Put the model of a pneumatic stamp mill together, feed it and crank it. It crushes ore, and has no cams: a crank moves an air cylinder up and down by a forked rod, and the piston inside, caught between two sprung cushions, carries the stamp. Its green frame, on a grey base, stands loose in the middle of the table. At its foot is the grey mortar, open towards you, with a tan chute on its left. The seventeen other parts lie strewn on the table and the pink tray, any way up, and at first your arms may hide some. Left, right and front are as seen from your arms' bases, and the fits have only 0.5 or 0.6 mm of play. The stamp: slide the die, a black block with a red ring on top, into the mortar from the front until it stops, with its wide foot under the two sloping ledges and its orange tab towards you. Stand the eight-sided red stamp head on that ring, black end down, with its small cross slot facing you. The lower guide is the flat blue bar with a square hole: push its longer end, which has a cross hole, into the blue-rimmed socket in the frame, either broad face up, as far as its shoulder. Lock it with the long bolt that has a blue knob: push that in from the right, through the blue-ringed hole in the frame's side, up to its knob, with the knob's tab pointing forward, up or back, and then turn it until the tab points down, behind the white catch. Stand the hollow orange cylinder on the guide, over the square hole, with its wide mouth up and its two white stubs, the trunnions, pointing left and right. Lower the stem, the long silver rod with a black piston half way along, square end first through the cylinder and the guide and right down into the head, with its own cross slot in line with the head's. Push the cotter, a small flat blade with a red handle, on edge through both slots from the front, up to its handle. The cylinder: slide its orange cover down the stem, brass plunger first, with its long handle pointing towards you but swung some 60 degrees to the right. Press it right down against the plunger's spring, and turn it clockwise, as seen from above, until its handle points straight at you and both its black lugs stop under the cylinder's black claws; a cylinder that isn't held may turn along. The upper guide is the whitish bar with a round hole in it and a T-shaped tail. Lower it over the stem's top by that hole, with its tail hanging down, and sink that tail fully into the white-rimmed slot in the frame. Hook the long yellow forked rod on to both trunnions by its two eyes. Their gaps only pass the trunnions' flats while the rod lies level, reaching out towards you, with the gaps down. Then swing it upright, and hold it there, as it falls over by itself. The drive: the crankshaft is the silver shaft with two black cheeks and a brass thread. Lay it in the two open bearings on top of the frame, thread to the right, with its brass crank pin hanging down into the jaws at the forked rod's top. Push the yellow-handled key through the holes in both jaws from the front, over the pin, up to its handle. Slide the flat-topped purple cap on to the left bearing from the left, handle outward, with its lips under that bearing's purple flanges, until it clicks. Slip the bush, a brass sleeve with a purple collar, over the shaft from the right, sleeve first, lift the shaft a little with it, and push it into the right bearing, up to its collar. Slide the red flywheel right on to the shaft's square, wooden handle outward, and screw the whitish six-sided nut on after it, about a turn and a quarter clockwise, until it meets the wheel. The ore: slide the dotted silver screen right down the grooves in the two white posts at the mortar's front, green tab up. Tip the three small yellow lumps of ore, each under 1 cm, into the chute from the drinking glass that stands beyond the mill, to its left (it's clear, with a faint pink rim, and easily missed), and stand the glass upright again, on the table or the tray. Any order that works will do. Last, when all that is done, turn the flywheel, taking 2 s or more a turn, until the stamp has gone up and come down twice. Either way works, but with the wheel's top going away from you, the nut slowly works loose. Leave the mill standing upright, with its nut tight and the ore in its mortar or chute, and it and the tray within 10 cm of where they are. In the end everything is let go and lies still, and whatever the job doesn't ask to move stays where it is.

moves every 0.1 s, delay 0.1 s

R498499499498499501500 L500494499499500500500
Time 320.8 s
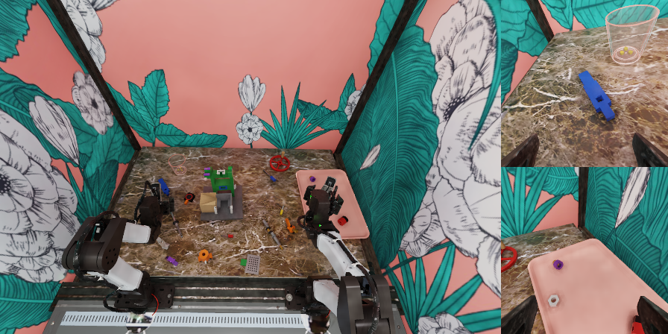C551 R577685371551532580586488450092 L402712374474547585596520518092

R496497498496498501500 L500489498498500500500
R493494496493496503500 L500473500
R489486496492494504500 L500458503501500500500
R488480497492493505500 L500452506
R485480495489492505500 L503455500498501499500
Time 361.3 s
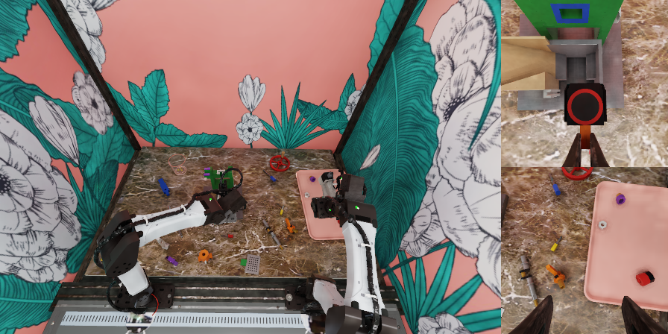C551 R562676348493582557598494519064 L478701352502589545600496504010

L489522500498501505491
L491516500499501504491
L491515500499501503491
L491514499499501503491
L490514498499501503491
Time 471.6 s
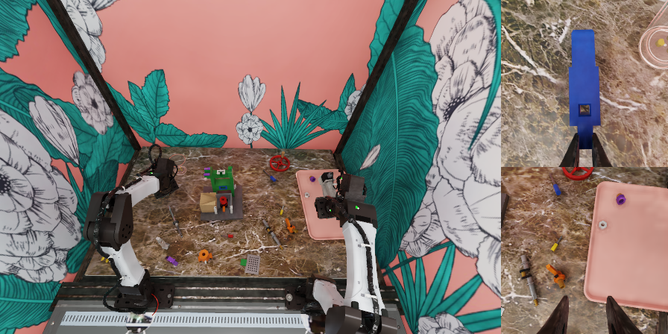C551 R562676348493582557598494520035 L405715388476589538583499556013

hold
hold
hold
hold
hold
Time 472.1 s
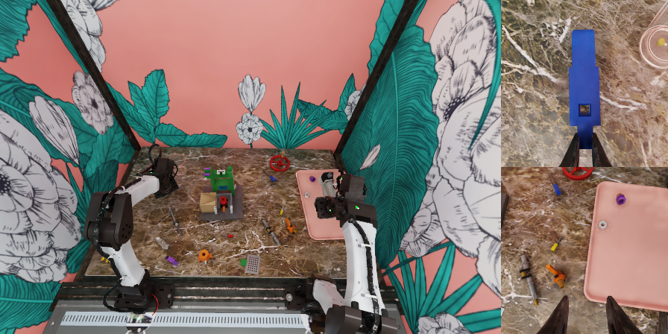C551 R562676348493582557598494520035 L405715388476589538583499556013

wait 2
L499492498498500500490
L498484496497501499490
L505473492496503499490
L512466486495505498490
L518461481495506497490
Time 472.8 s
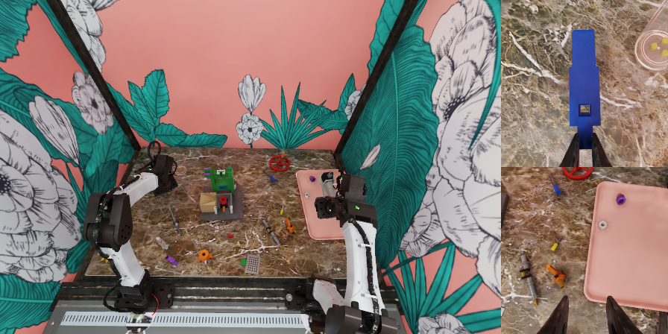C551 R562676348493582557598494520035 L405710388476590536584500555013

L515472483495505498490
L520487474493506499490
L523500464491506501490
L527505456489506502490
L521507461491504502490
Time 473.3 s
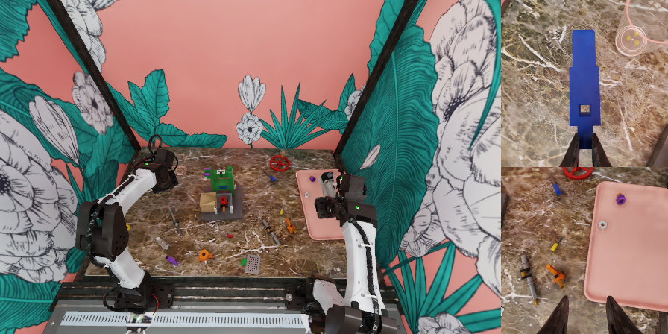C551 R562676348493582557598494520035 L412699382479591535588501548013

L519504463493503503490
L519501464494504503490
L522498461495505504490
L524495459496507504490
L521497457496506504490
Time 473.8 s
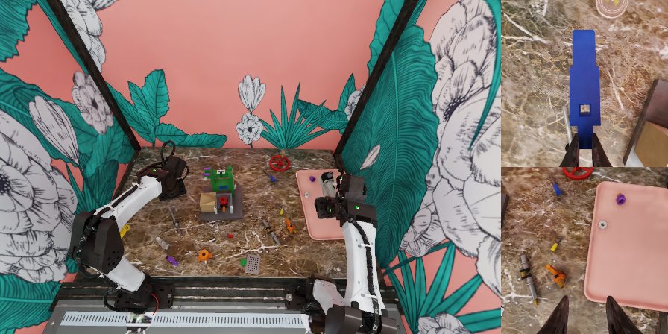C551 R562676348493582557598494520035 L424696371482593533592504538013

L519499455495506505490
L516500454495506505490
L515501454496507505490
L512501454496506506490
L516504458497507506490
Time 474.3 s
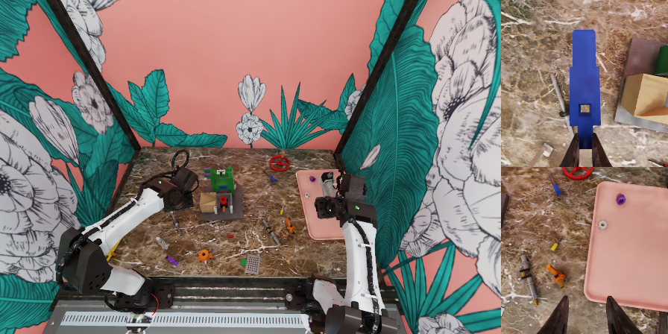C551 R562676348493582557598494520035 L436691356486593535597505524013

L520507463498507506490
L517510469499505505490
L520511484501503503490
L524510497504500501490
L531510507505500499490
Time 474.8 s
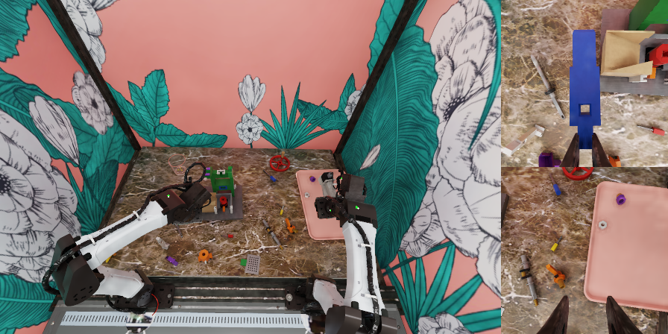C551 R562676348493582557598494520035 L448690344490592538599506511013

L528510510505499499490
L532509511506500498490
L536508509507500497490
L537509508506501497490
L539513505506501497490
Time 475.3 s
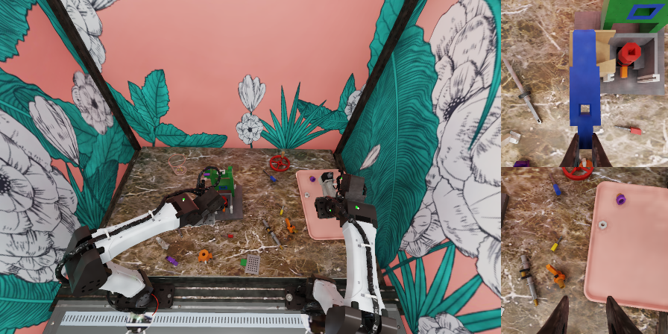C551 R562676348493582557598494520035 L460693345495591542600502507013

L539516504506501497490
L531514503505500498490
L529514502504500498490
L526512503504499498490
L520510503504499499490
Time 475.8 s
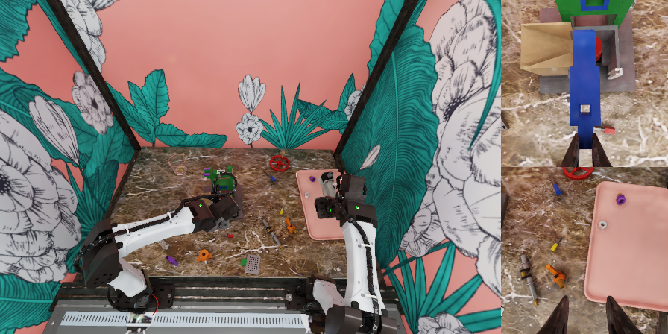C551 R562676348493582557598494520035 L473697344501589545600498502013

L515511508
L509512514502499500490
L506510514
L504509514500500501490
L502508515
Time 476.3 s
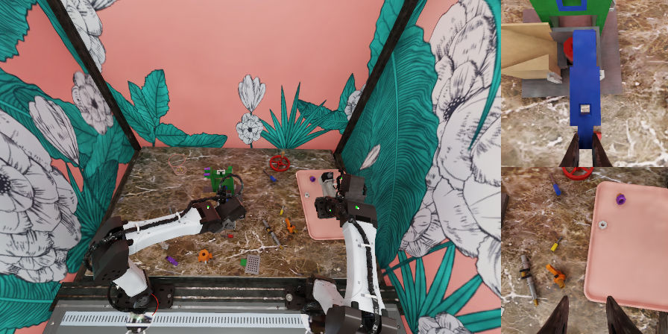C551 R562676348493582557598494520035 L479698345503588547600496501013

L503508515499500500490
L503510509
L500511503498501501490
L498511500498501503490
L494511499498500504490
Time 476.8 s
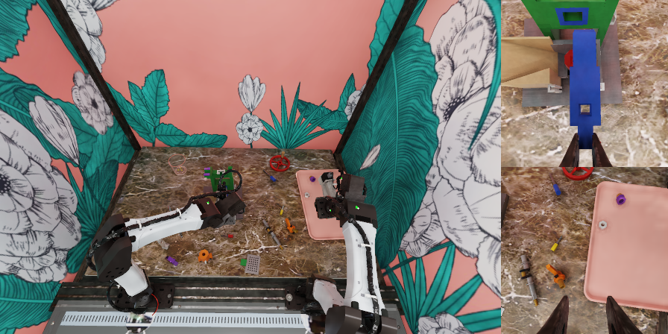C551 R562676348493582557598494520035 L478698349503588548600496501013

L491511499498500504490
L491511499498499504490
L492511498498499504490
L493511497498500504490
L493511497498500504490
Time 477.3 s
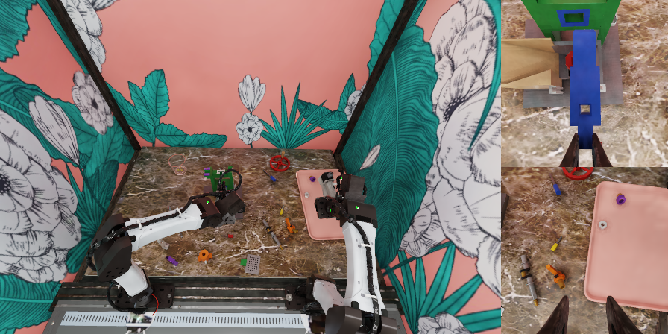C551 R562676348493582557598494520035 L478698350503588548600496501013

L493511497498500504490
L493511497498500504490
L493511497498499504490
L493511497498499504490
L494510498498499503490
L495509498498499503490
L495509498498499503490
L495508498498499503490
L496508499
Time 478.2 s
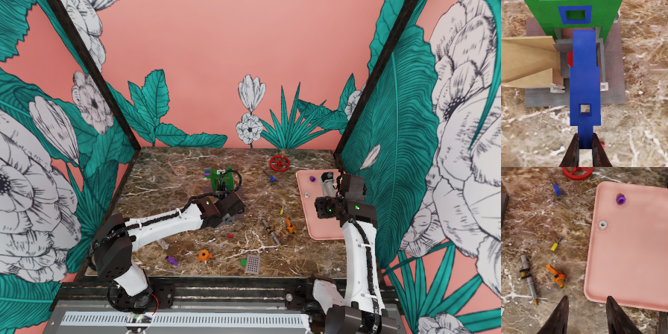C551 R562676348493582557598494520035 L477698349502588547600497501013

L496508499
L496508499
L496508499
L497508499
L497508499
L496508499
L496508499
L496508499
L497508499
L497508499
L497508499
L497508499
L497507499
L497507499
L497507499
L497507499
L497507499
L497507499
L497507499
L497507499
L497507499
L497505499
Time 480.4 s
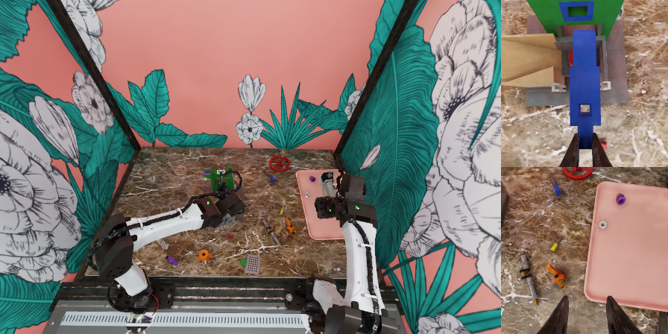C551 R562676348493582557598494520035 L477700349501589546600499501013

L498503500
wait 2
L500501503
L499501505
L499501508501499500490
L500499509501498499490
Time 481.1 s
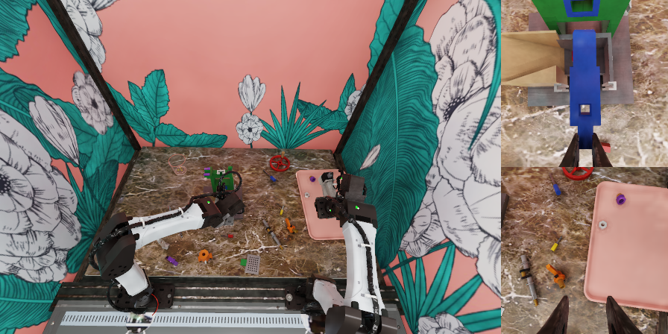C551 R562676348493582557598494520035 L476701350499589546600500502013

L502498510
L504496512
L505494513
L507492514502501497490
L509490514503501497490
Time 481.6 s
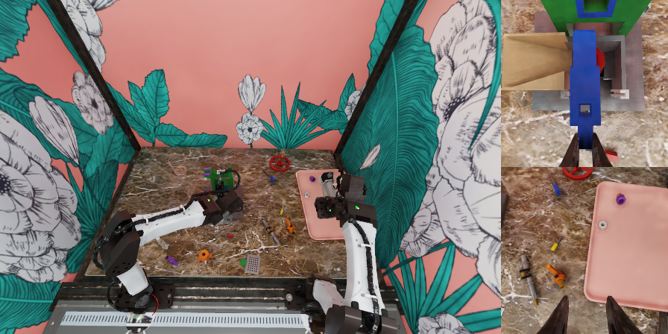C551 R562676348493582557598494520035 L473703352496590544600502505013

L510490513503501496490
L510491511502501496490
L510491509502501496490
L510491507502502496490
L511491505502502496490
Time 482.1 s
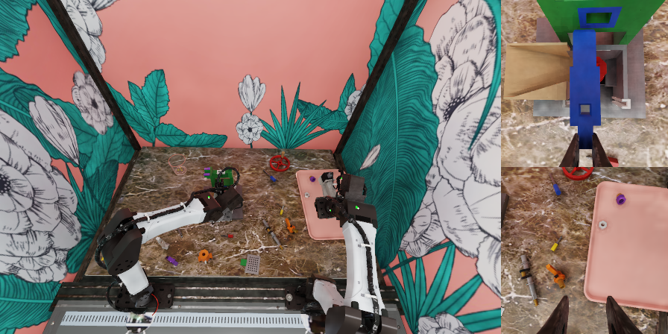C551 R562676348493582557598494520035 L473703355495589545600503506013

L510491505502502496490
L511491505502502496490
L511491505502501496490
L510491505502501496490
L511491505502501496490
L510491505502501496490
L510491505502501496490
L510491505502501496490
L510491505502501496490
L510491505502501496490
L509493504502501496490
L507496502501501497490
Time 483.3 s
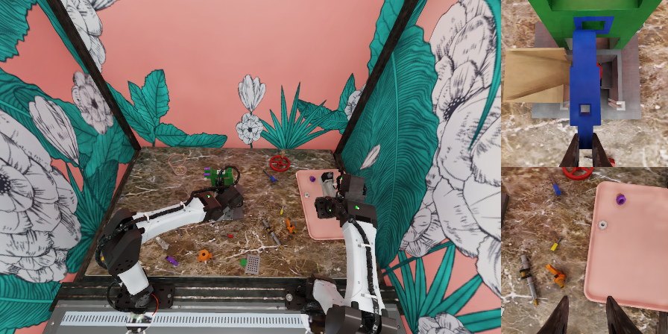C551 R562676348493582557598494520035 L474701356497589546600501505013

L504499500
L503499500
L503499500
L503499500
L503499500
L503499500
L503499500
L502499500
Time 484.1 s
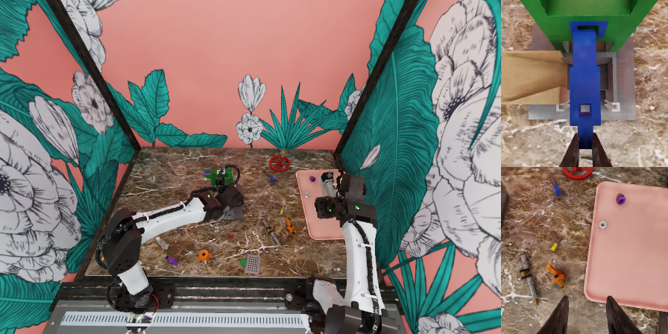C551 R562676348493582557598494520035 L475701356498589546600500505013

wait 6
L501499500
L501499500501501500490
hold
hold
hold
hold
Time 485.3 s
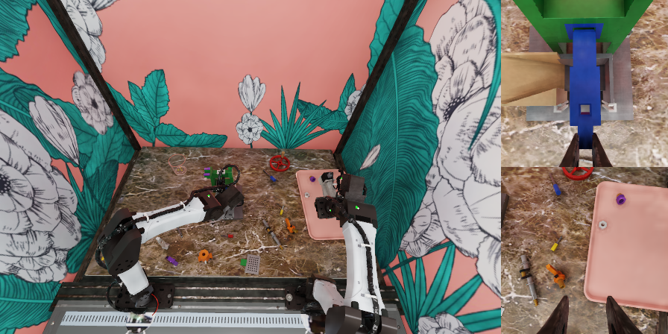C551 R562676348493582557598494520035 L476701356499589546600499504013

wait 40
L500500501
L500500502
L500500504
L501500505
L502500505
L502499506
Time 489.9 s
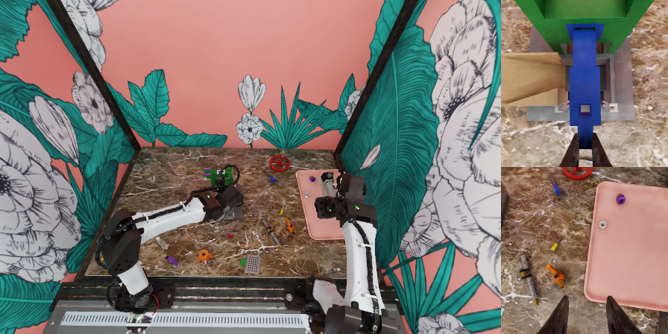C551 R562676348493582557598494520035 L475701356499588547600499504013

L503500506
L503499505
L503500505
L504499505
L504499505
L504499505
L504499505
L504500505
L503500505
L503500505
L503500505
L504500505
L504500505
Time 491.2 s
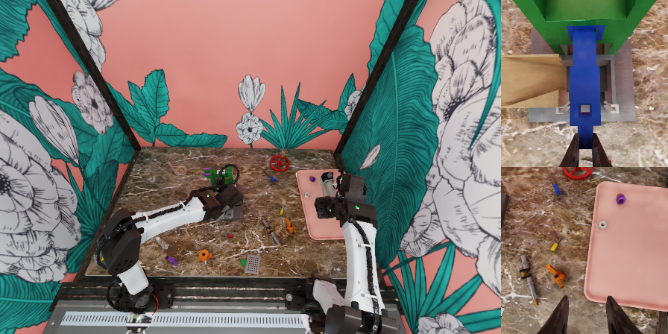C551 R562676348493582557598494520035 L475701357499589547600500503013

L503500504
L503500503
L503500503
L503500503
L503499503
L503500503
L503499503
L502500502
L501500502
L500500502
L500500502
L500500502
L500500502
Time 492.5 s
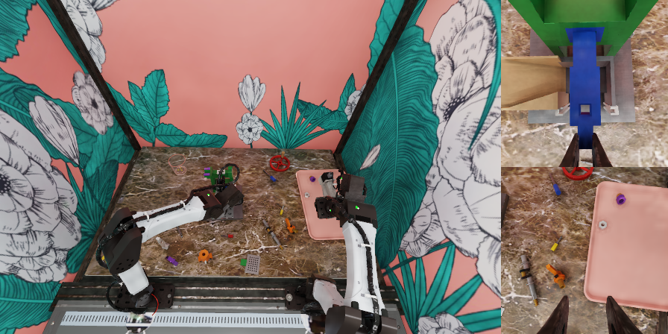C551 R562676348493582557598494520035 L475701357499589546600500503013

hold
hold
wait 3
L500500505
L501500508
L500500511
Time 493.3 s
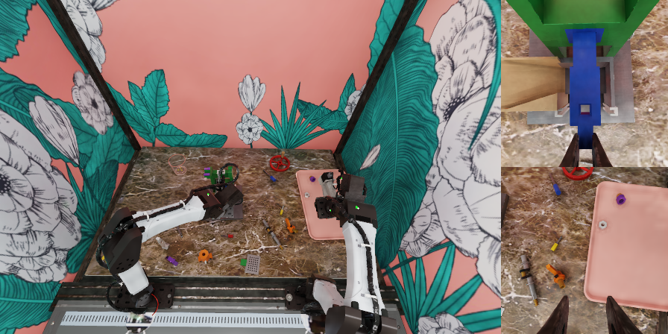C551 R562676348493582557598494520035 L475701358500589546600499503013

L499500512
L499499512
L499499512
L499499509
L499499508
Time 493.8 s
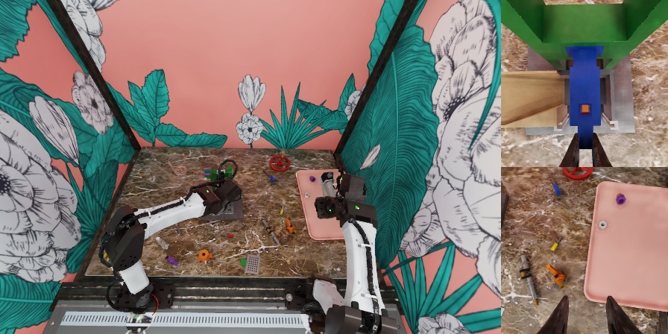C551 R562676348493582557598494520035 L475701362500588547600498503013

L499499509
L499499509
L499499509
L499499509
L500499508
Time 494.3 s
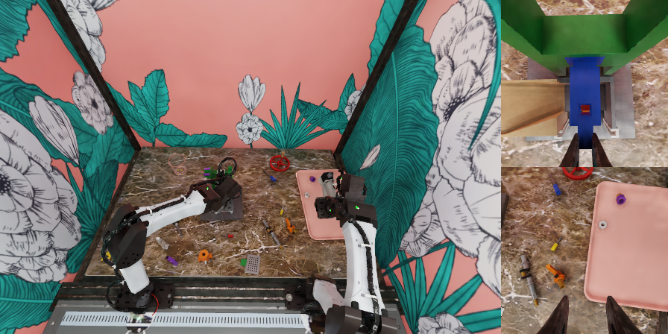C551 R562676348493582557598494520035 L475701364500588547600498503013

L500499507
L500499505
L500499504
L500499503
L500499503
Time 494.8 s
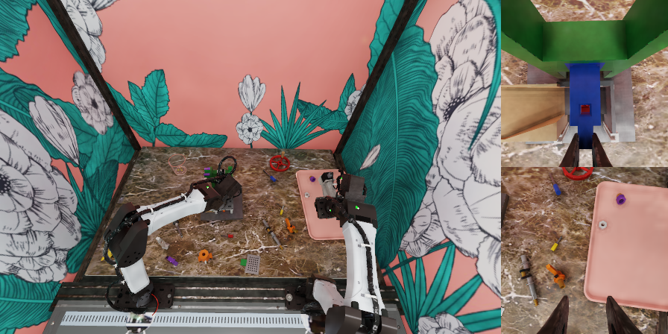C551 R562676348493582557598494520035 L475701365500589547600498503013

L500499502
L500499502
L500499502
L500499502
hold
L500499502
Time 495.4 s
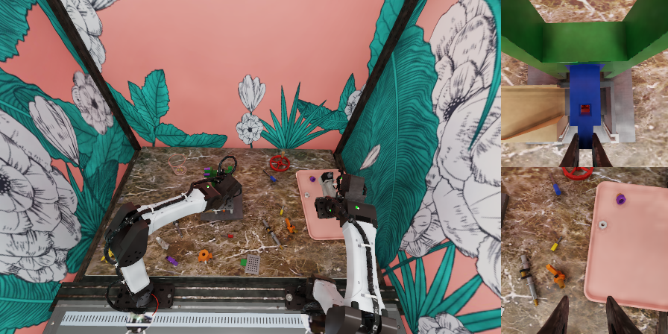C551 R562676348493582557598494520035 L475701366500589546600499503013

L500499502
hold
hold
hold
L500499501500499500516
L500499501500500500516
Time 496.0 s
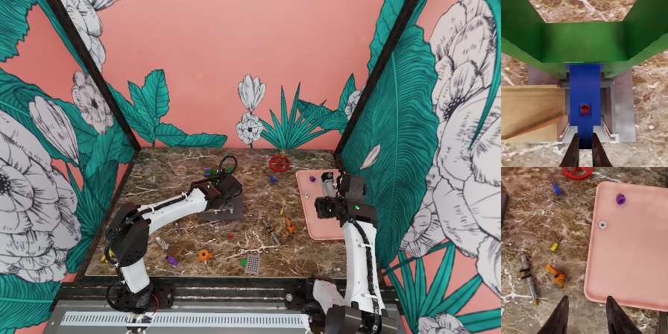C551 R562676348493582557598494520035 L475701366499589546600499503014

L500500500500500500513
L501504494
L501505493
L501505493
L501505493
L501505493
L501505493
L501505493
L500505493
L500505494
L499505495
L499505495
L499505495
L499505495
L499505495
L498505495
L498505495
L499504496
L500503496
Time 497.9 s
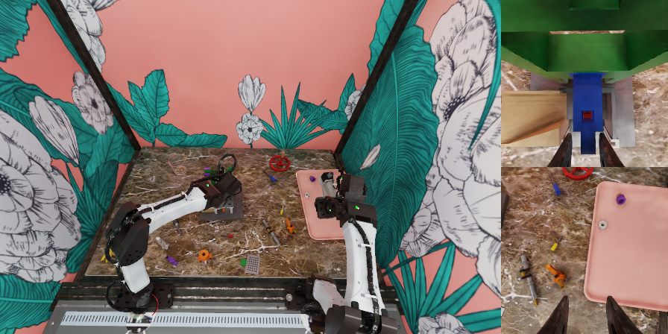C551 R562676348493582557598494520035 L474700367499588547600499504028

L500503496
L500503496
L500503496
L500503496
L500503496
L500502497
L500502497
L500501497
L500501498
L501501498
L501500498
L501500498
L501500498
L501500498
L501500498
L501500498
L501500498
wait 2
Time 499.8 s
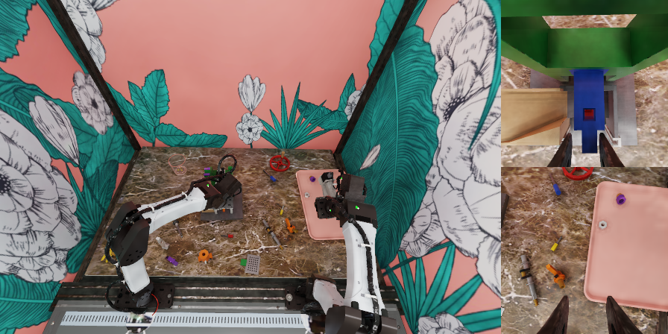C551 R562676348493582557598494520035 L474701367499589546600499504028

hold
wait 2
L499492496
L499484492
L499477487
L500469485
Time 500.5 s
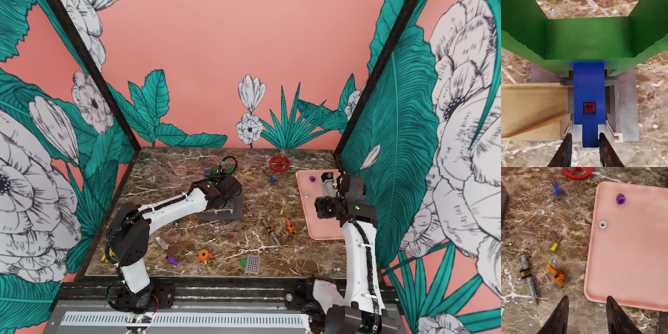C551 R562676348493582557598494520035 L474701364498590544600501503028

L502468482504499497500
L503472479504498497500
L501480476504498498500
L496488477503497499500
L492492481503496500500
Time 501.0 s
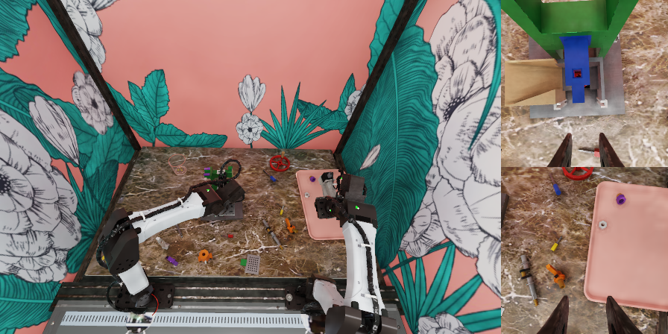C551 R562676348493582557598494520035 L478695355501590544600499500028

L490493486503496501500
L492492490504496501500
L492492492504496501500
L492492493504497501500
L491491494504497500500
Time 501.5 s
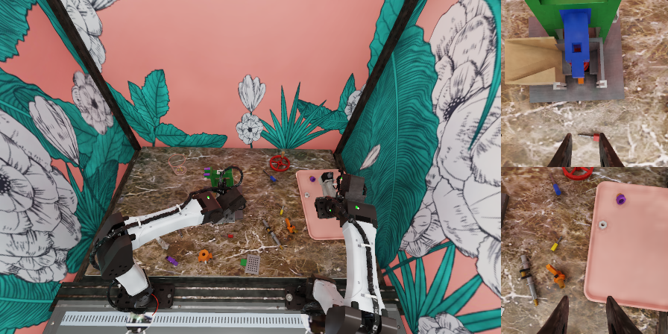C551 R562676348493582557598494520035 L478695349501590543600499501028

L491491494504497500500
L492492494504497501500
L493492497504497501500
L492493499504497501500
L491493502504497501500
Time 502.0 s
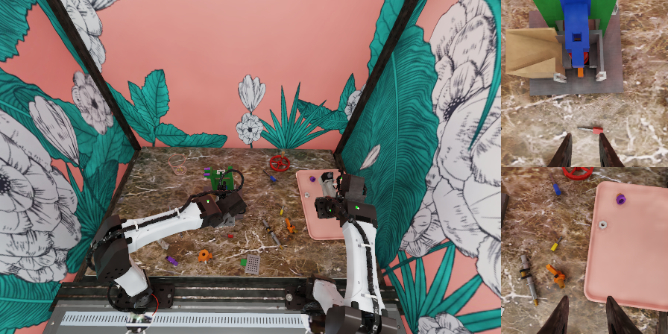C551 R562676348493582557598494520035 L478695346501590543600498502028

L491493502504498501500
L492492503504498501500
L492492503504498501500
L492492503504498501500
L492492503504498501500
L492492503504498501500
L492492503504498501500
L492492503504498501500
L493493502503498501500
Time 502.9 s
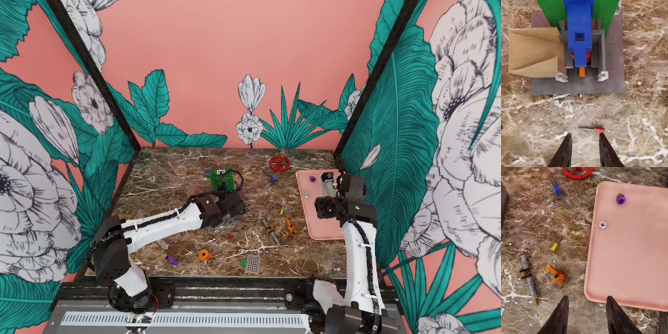C551 R562676348493582557598494520035 L477695346500590544600499502028

L495496502
L497499501
hold
hold
hold
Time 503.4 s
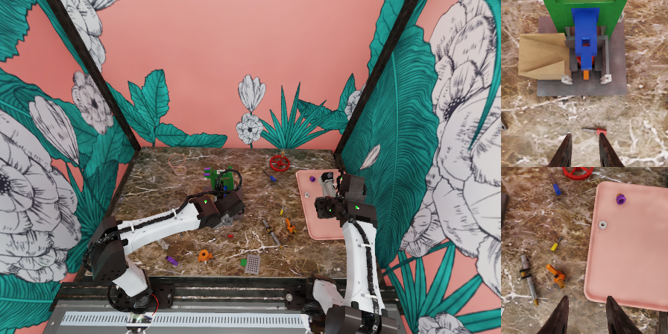C551 R562676348493582557598494520035 L476693346499589546600499504028

hold
R498507507500500499500 L494498504502501499500
R496514514500499497500 L489496507503502497500
R491522525500497497500 L477492506503504497500
R485528532499495497500 L469487506502505496500
R485525534500495497500 L470487503502506496500
R485522536502494496500 L471488502501508497500
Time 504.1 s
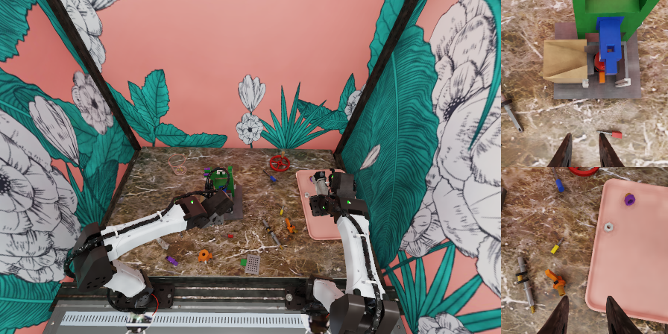C551 R558683353492584554597493525035 L465691346499588548600499504028

R485519537504492495500 L472490502501510497500
R483521538504491494500 L470490503500510498500
R487516528504493495500 L483493502500509498500
R487507532506493496500 L484495499499510499500
R487499537508494496500 L479499496496510501500
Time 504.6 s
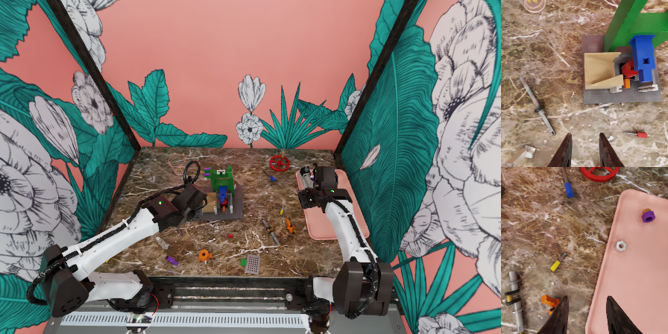C551 R552691364490584553593489534035 L450685347502586551600498500028

R483496546509492496500 L469500493495510501500
R485491542510493496500 L475498494496509501500
R484495541510493497500 L476497493496511500500
R483502540508493496500 L475497494496512500500
R479510544506491496500 L469496495496512499500
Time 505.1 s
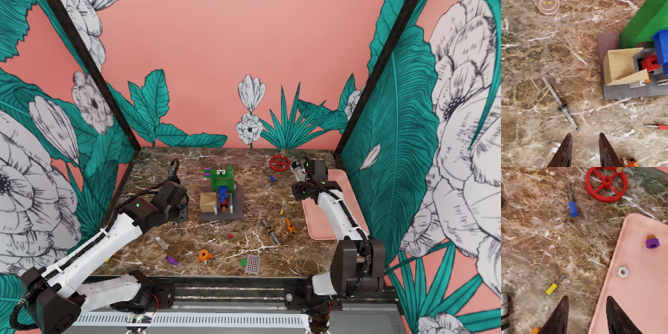C551 R546694376487582556590485541035 L436683346501587549600500496028

R482508537505493496500 L478496496497511499500
R483506535506493497500 L484489499500513498500
R483505535506493497500 L486483503502513497500
R480507540506492496500 L481474507505513496500
R482508533505493497500 L488473509506512495500
